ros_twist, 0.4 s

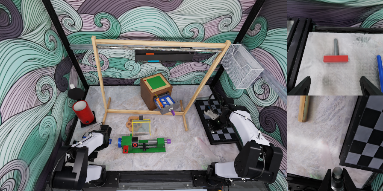R 250 -350 131, 14 4 -99, 31 -95 0, 16. L 139 418 53, -3 75 -67, 100 4 0, 82. Camera -128 68 888, 65 0 -76, -1 -100 0

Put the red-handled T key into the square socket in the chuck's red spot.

right_twist: {linear: {x: 0.056, y: -0.087, z: 0.033}, angular: {x: 0.14, y: -0.70, z: -0.10}}
right_gripper: {position: 0.011}
left_twist: {linear: {x: 0.000, y: 0.000, z: 0.000}, angular: {x: 0.00, y: 0.00, z: 0.00}}
left_gripper: {position: 0.082}
